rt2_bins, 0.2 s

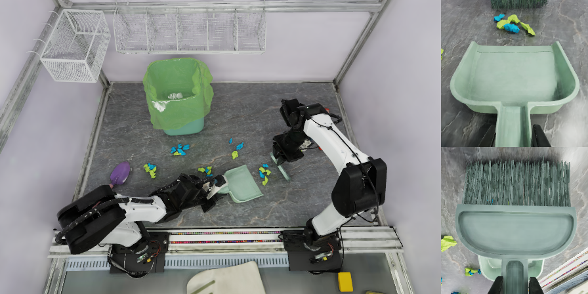R 257 -189 132, -13 24 -96, -91 -41 2, 22. L 168 16 49, 35 -75 -56, -91 -42 0, 26. Camera -124 31 935, 48 -2 -88, -2 -100 1

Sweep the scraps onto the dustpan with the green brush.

0 128 128 128 128 128 128 255 129 127 130 126 126 128 255
